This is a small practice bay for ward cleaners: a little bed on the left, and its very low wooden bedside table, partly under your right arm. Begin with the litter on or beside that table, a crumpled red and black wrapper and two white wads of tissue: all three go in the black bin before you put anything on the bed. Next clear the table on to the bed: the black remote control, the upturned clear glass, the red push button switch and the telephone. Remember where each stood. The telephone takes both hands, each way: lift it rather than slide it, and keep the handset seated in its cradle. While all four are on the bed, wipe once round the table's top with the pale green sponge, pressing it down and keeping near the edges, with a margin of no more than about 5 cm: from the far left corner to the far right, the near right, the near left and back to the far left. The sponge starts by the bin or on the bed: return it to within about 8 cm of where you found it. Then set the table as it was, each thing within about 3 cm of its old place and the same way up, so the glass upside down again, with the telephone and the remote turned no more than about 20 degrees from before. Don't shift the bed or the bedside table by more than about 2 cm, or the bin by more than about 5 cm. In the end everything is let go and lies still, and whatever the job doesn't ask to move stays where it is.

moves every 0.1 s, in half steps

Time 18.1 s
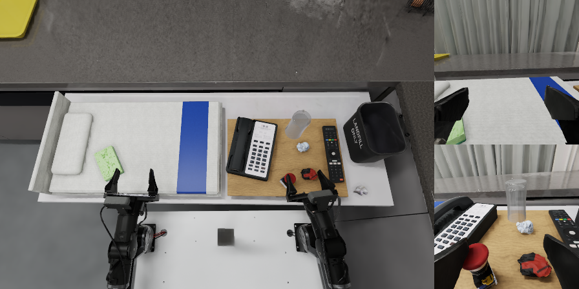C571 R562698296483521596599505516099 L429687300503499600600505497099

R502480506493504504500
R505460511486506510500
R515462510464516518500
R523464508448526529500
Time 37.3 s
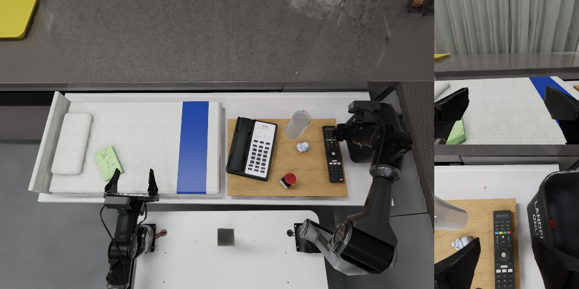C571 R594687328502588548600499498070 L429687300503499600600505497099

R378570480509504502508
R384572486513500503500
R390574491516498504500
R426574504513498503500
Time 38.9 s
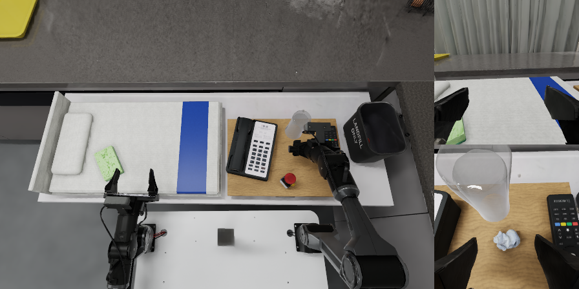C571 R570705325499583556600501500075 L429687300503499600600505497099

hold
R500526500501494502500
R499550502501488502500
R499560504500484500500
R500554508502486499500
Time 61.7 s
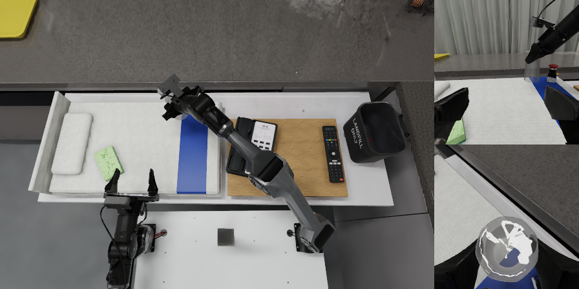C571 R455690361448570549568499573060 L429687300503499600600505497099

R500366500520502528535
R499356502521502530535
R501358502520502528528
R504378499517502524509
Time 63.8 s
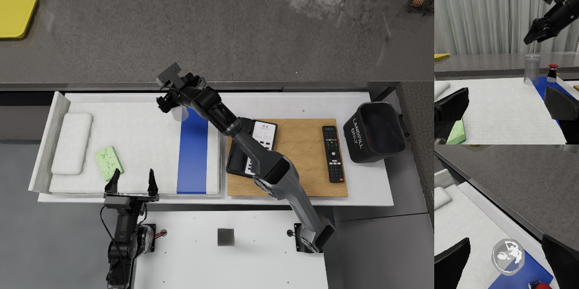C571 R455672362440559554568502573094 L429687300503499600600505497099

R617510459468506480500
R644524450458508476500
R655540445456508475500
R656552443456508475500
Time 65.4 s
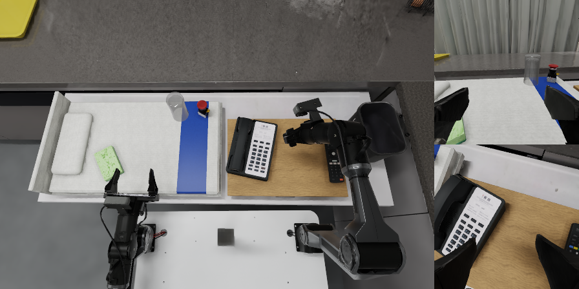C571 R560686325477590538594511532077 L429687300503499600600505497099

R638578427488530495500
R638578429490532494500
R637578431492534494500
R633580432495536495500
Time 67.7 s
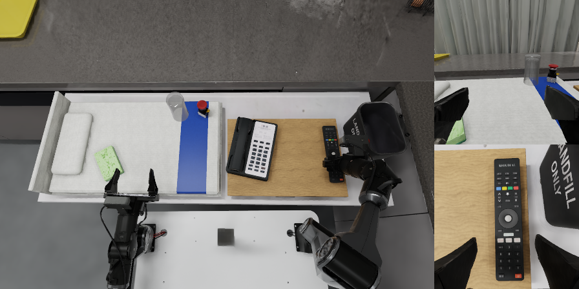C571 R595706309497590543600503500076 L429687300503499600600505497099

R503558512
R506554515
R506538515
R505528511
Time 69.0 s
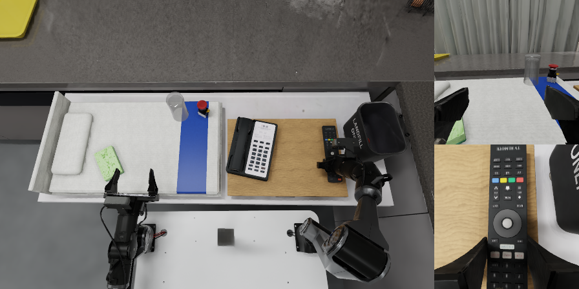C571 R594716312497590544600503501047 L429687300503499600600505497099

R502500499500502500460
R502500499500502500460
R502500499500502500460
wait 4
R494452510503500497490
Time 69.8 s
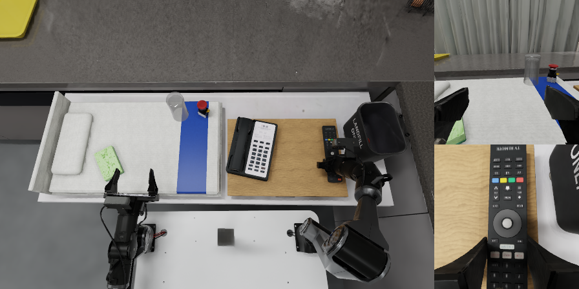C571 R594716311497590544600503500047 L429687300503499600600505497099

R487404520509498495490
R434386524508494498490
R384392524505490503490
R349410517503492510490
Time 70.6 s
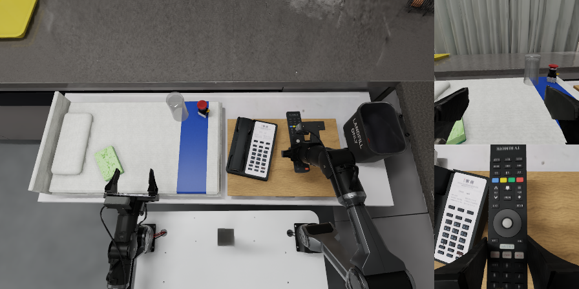C571 R555692315486589543599511509047 L429687300503499600600505497099

R342434512508496512490
R339438509509498510490
R338442505508498508490
R338450501510500506490
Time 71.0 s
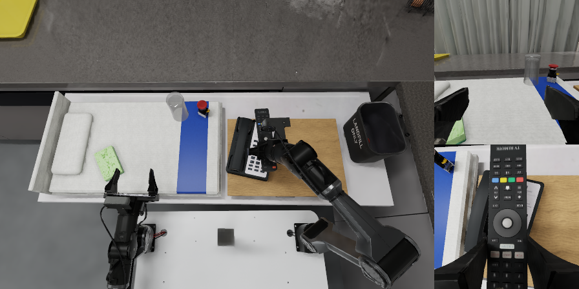C571 R528685315480589541598517510047 L429687300503499600600505497099

R339456496509500504490
R344470491510500499490
R345478489512500497490
R356504488515502494490
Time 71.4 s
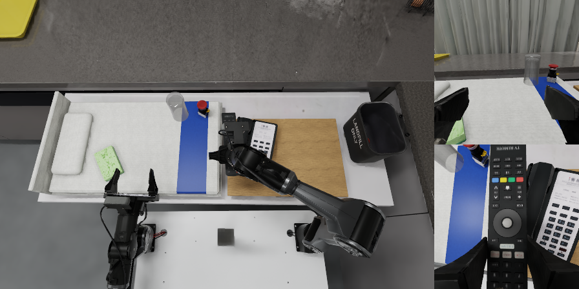C571 R500686311482590540598515510047 L429687300503499600600505497099

R364524490516504491490
R401554494518504489490
R431570498517502487490
R465556508517500493490
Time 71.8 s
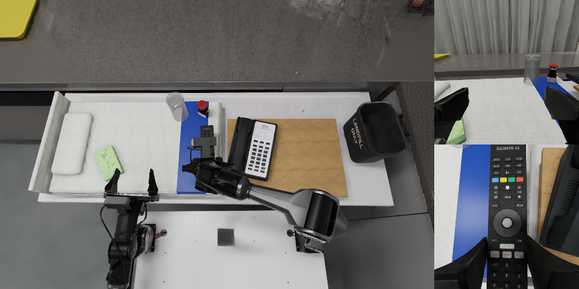C571 R483702307491591541599507508047 L429687300503499600600505497099

R483536515516498498490
R495508518517496502490
R499486519515496502490
R501474518515496502490
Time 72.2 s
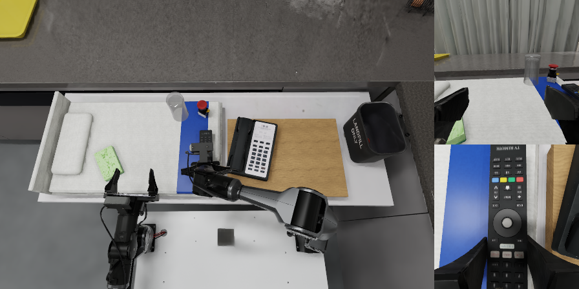C571 R482710307492591542600505507047 L429687300503499600600505497099

R502470516515496502490
R505464517515496502530
R503456518515494502530
R502454516515494502525
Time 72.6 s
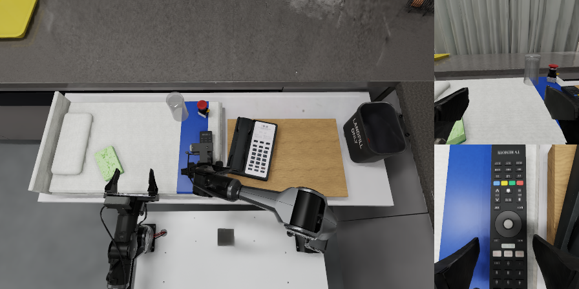C571 R481711307492590542600506507073 L429687300503499600600505497099

R502454516515494502506
R502454516515496502500
R502456516515496502500
R502456516515496502500
R502456516515494502500
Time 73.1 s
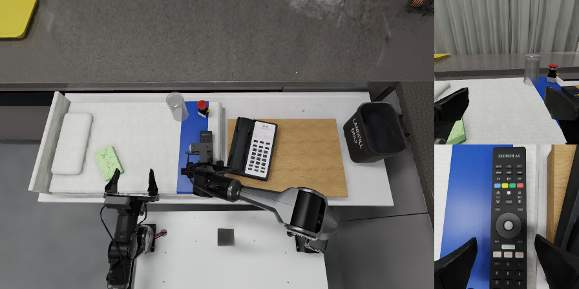C571 R481710308491589544600505508076 L429687300503499600600505497099

R504460513511496503500
R502472508507498502500
R503486503
R502496501
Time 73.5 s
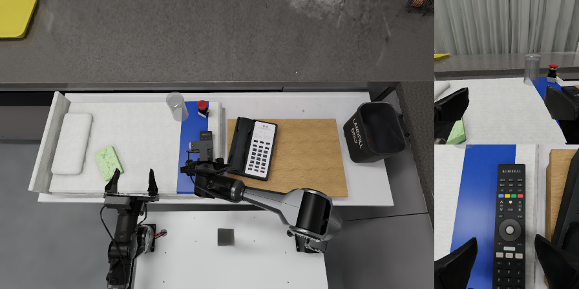C571 R481705309489587547599507510076 L429687300503499600600505497099

hold
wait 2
R511458501503496503500 L516504512492508508500
R519416503504492507500 L534510524482518517500
R561410512503484503500 L555508528469530529500
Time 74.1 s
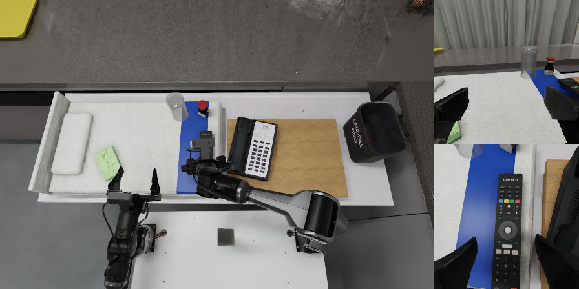C571 R483697309486586549599509513076 L432690302508508599599509491099

R599424521499476498500 L571494526463538539500
R632470528495476495469 L581480532462544544500
R645506529491478496469 L586478534463546545500
R642534525492484500460 L590486540465546545500
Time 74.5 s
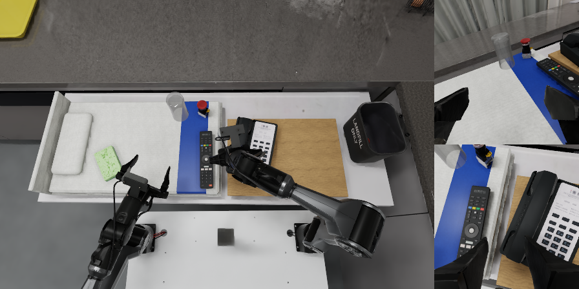C571 R503689313483587546597508522047 L443689306525530592591524467099

R637544524493488504473 L592498539465548545500
R635550523498492507466 L594508541465550545500
R632552522502496508477 L599510537464554543500
R627552523508500508493 L603508536466558541500
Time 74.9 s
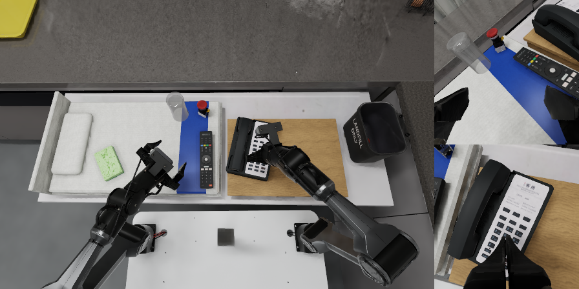C571 R534695316481588544597508525000 L459691314537560571566537435099

R623554526512504507500 L605510533465558539500
R584558525510506508500 L606504531468562536500
R550560522508504508500 L607504527470564533500
R514544521507504509500 L606500523473568528500
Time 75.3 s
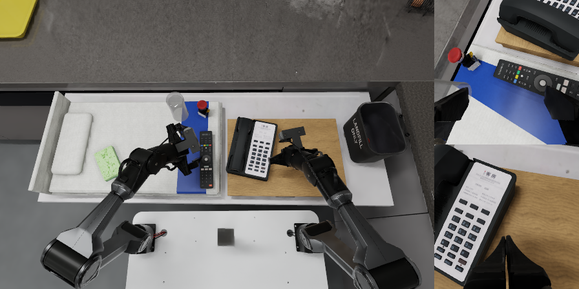C571 R549703317482586548597507524000 L476694323541579546532535412099

R499526519505504509500 L604498517473570524500
R490512517503506510500 L601496514477572521500
R490510517501506510500 L600492508478574518500
R490510515501506510500 L582486496483562513500
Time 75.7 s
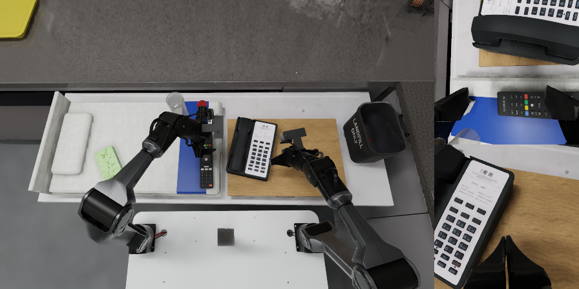C571 R550704317482585549597507525000 L491698332541589521492526404099

R490512515501506510500 L565480486486552508500
R491512513500504506500 L536470472490532501500
R494510508 L517462464491518496500
R497506505 L507456459492510494500
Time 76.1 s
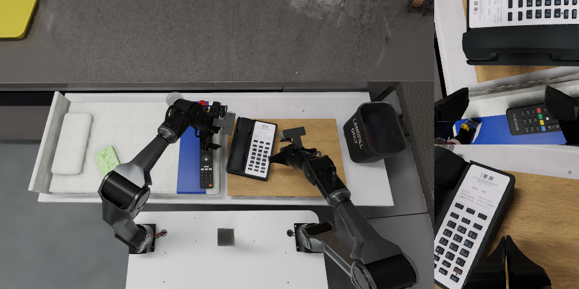C571 R549705319480584550597509523000 L497701335539591512477522405099

L505452457494508493500
L503452458494506493500
L503452458494506493500
L503458464495506495500
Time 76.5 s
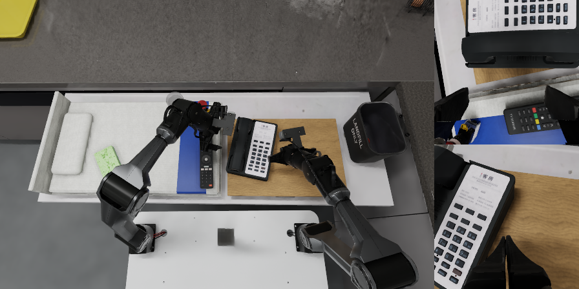C571 R549705319480584550597509523000 L497699333540591510476521405099

L501468473497504497500
L500484484
L500496492
L499502496
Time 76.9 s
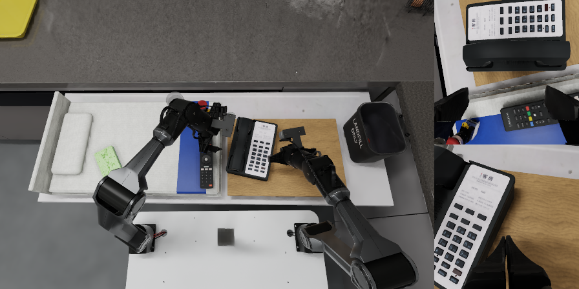C571 R549705319480584550597510523000 L498695330542590509475521406099

L499504498
L499504498
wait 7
R498518501 L507536509493500504500
R496536501 L512572515488498509500
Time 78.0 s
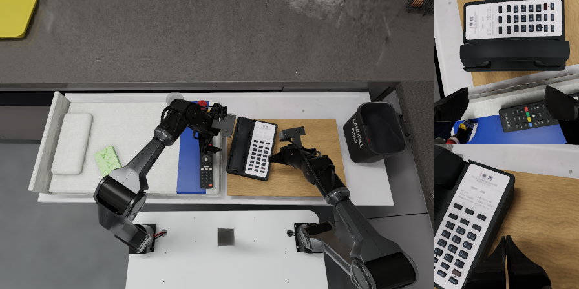C571 R549707319480584550597510522000 L498698330541591507475518405099

R492548502 L516596514490498509500
R488548503 L517602510495498505500
R489536505 L515580508
R489526505 L514562506
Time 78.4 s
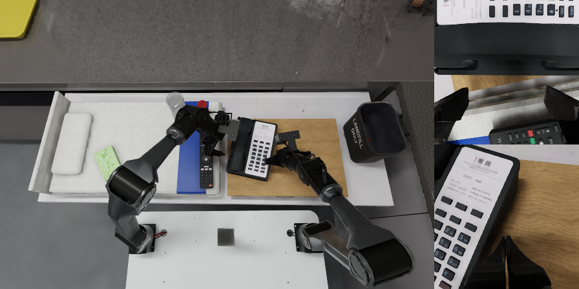C571 R547713319480585549597510522000 L500711330538593503475513404099

R493514504 L510534506
R496506501 L505516505
L504508505
L501506504
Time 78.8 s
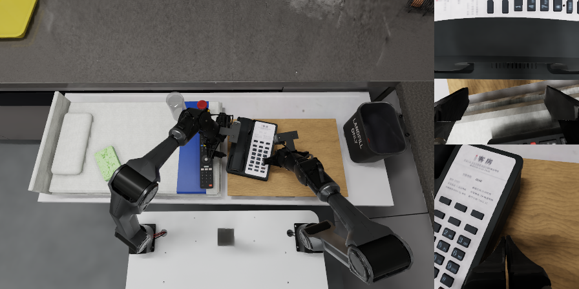C571 R546715320480584550597510522000 L501715330538592504476514404099

L501506504
L501504504
R494500502 L508502500
R487500504 L516500498
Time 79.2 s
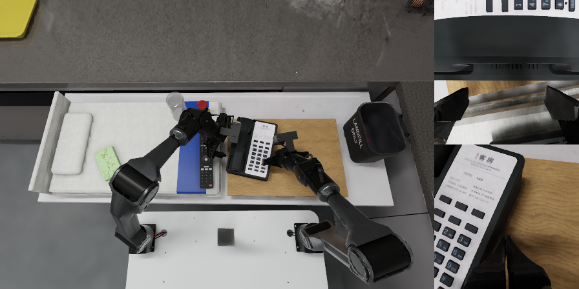C571 R546715320480584550597510522000 L501716331538592504475514404099

R483498505 L520498497
R483496507 L518494499
R484492511503500503500 L517492502501498498500
R483488515505500503500 L520490499
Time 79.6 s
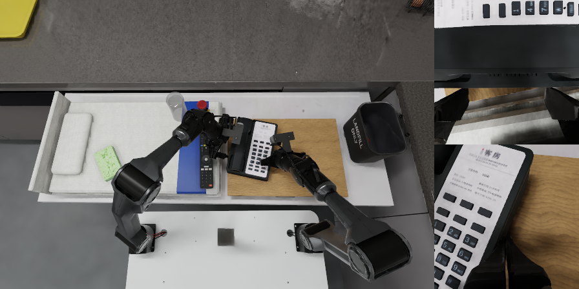C571 R544716319481585549597510522000 L503716330538593503474514404099

R475474521512498507500 L539482489502500491500
R465462530518496512500 L556474478500502485500
R454448537523492515500 L574468469501504481500
R444438544528490517500 L590460459500506477500
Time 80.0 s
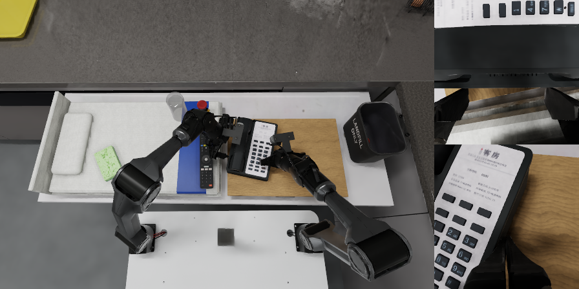C571 R544717319481585549597510521000 L503716330537593503474514404099

R437428549532488518500 L603454451499508473500
R429420553537486521500 L615450443498510471500
R429420553535486522500 L614450446498510471500
R431422552535486522500 L610450447498508471500
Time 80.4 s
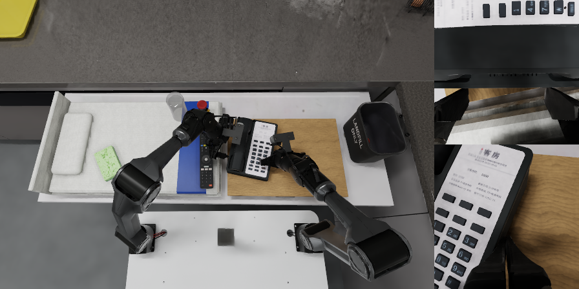C571 R544717319481585549597510521000 L503716330537593503474514404099

R431422552534488520500 L610452447499508473500
R431422552534488520500 L610452447499508473500
R431422550535488522500 L612450446498508471500
R431422550535488522500 L611450445498508471500
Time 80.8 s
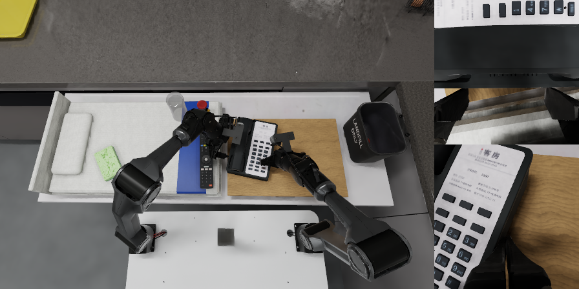C571 R544717319481585549597510521000 L503716330537593503474514404099

R431422550534488520500 L609450445498508471500
R431422550535488522500 L609452445499508473500
R427386557542488524500 L615412452506510467500
R424350564549488528500 L621372458510508462500
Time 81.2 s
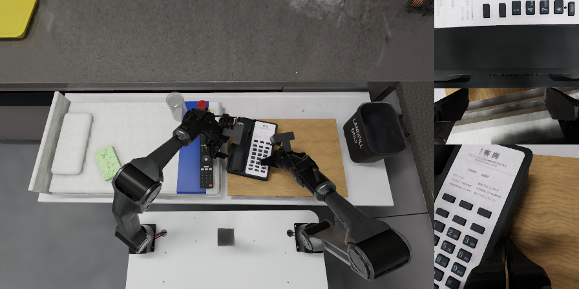C571 R544716320481585549597510521000 L503716330537593503474514404099

R419322560548488530500 L618344455512510459500
R412302557548486532500 L613322450511510458500
R380300545545484537500 L583338440505510459500
R346306534545480542500 L553362429499510465500
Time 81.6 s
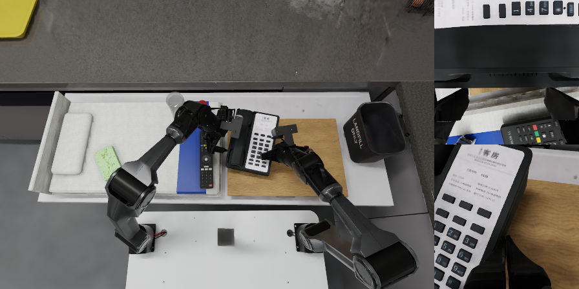C571 R543704322481583552597509521000 L502704332539592507474518405099

R314336524539474543500 L526398429497504468500
R296360519537468544500 L510426431496500470500
R286374520536462546500 L499448436496492470500
R283378518537456546500 L493458444498486469500
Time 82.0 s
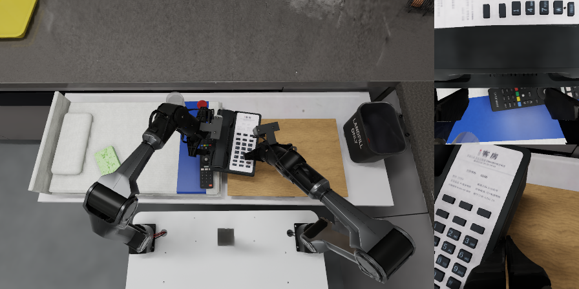C571 R526699321477584550595510528000 L485698327537592509482516403099

R286374520537450546500 L491460451500478469500
R285370518539448545500 L489460460502474468500
R286368513537444546500 L485458467504468470500
R284368505536442546500 L478460473507464471500
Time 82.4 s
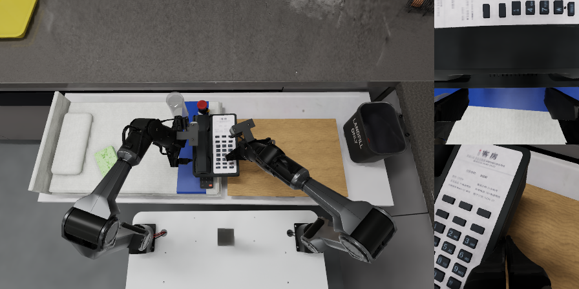C571 R509699322469584544589510545000 L467699321535592515501516401099

R284370497535440544500 L475462478507462471500
R281370488531440545500 L471462485509460473500
R279370474529442546500 L469464492509462473500
R279368459525444545500 L465466495508464475500
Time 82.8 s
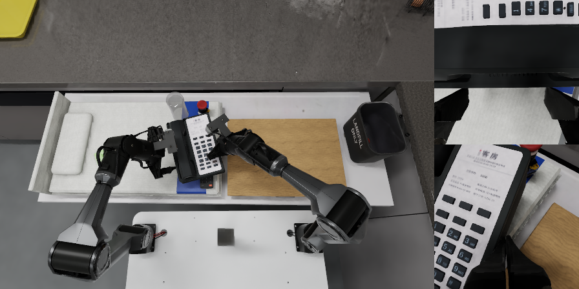C571 R491699325459584536575509565000 L451699314531592523524516404099

R279364443521448546500 L464468497508470475500
R281360427517450547500 L464472497505474474500
R283358412516456550500 L466482497503484474500
R284358402514462552500 L468492496501492473500
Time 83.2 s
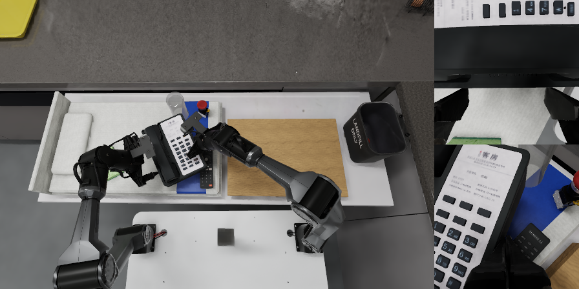C571 R472699327454583529564509576000 L434699309527592527540515410099

R305370400514470552500 L485516500498500471500
R321382400513474555500 L505540503496504470500
R351394402512478553500 L531544506496508470500
R369398407512480553500 L546542510496508472500
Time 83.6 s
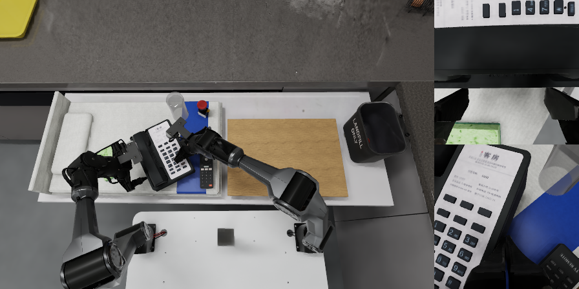C571 R462706325453584527561509579000 L424706306527593527542513410099

R379384413514482552500 L558528513498506471500
R383374414514480552500 L563520512498506471500
R383364414515480554500 L565510511498506471500
R385360415515480554500 L565506511496506470500
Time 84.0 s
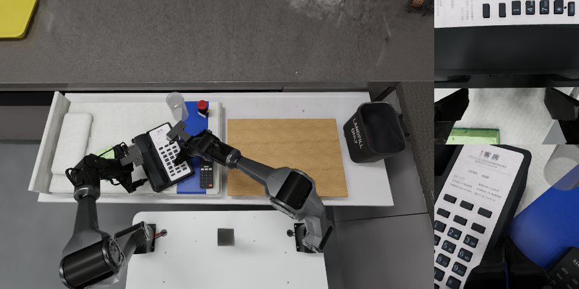C571 R462711325454584527562508578000 L424711306527593527542514410099

R385362415514480552500 L567504509494506471500
R387364413514480550500 L566502507494506471500
R397374420512482544500 L561502504493504473500
R406384428509484541500 L556504501493504475500
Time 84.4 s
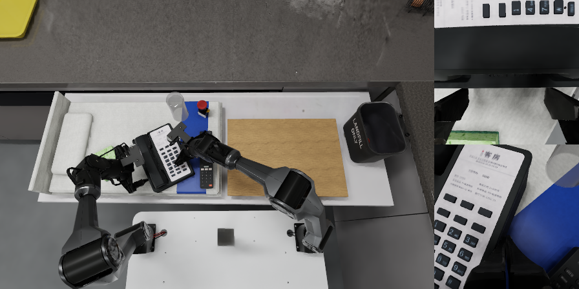C571 R462713325454585527562508578000 L424713306527593526541514410099

R424396444510486535500 L545506498492502479500
R443408460510490528500 L532510497491502484500
R458416474509492525500 L524512496490502486500
R471424485507496519500 L515514494491500490500
R484426494507498517500 L507514494490500492500
R494428502508500514500 L498514492490500494500
R501418504509498516500 L492508492492500494500
R508410506509498518500 L485502492492500494500
R511384511512498520500 L481486491495500495500
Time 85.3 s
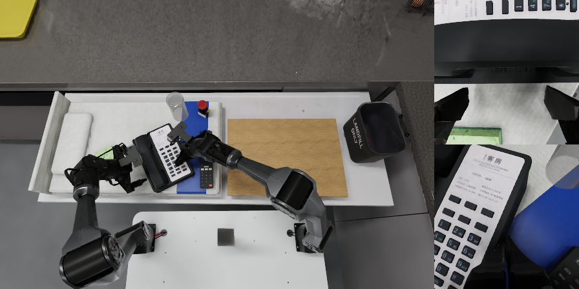C571 R462710325452584527561510579000 L422712307526592528541515410099

R514364515512500520500 L480472489497500497500
R518366514511500516500 L484462486498500499500
R524372510509500512500 L487458483496500499500
R520390505508500512500 L491468484494500500500
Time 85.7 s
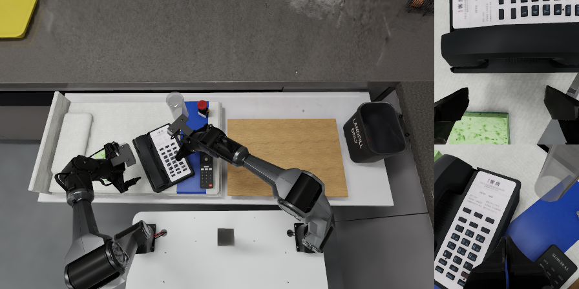C571 R463700326450582528560510579000 L419704307524591532541521411099

R517404502507500511500 L494480485494498500500
R511418501507500511500 L496496487493496498500
R509426502507500511500 L499506488491496496500
R507430502508500512500 L499510490489498497500
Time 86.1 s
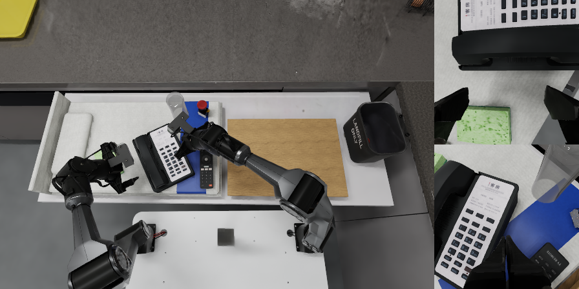C571 R464697326450582528560510579000 L418701306522591534542523412099

R507432502508500512500 L499512490488498495500
R507432502508500512500 L499512490488500495500
R507432502508500512500 L500512492490500494500
R506444500507500511500 L500512494491500496500
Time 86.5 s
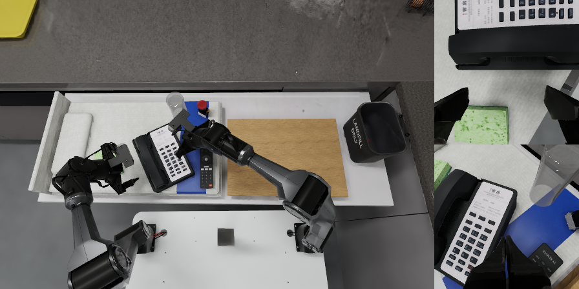C571 R465693327448580530560510579000 L418701305523592533542521412099

R504464499504500505500 L499510496493498498500
R502486499 L499506498
hold
hold
